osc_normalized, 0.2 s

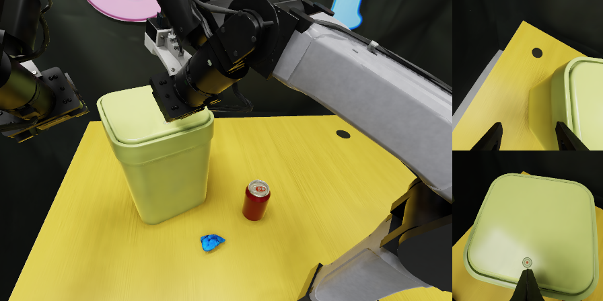R 296 23 340, 59 40 -70, 55 -83 0, 0. L 304 216 318, 67 10 -74, 40 -89 24, 58. Camera -76 2 568, 72 -18 -67, -16 -98 8

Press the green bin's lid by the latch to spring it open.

[0.020, 0.012, -0.217, -0.021, 0.027, -0.001, 1.00, 0.000, 0.000, 0.000, 0.000, 0.000, 0.000, -0.24]
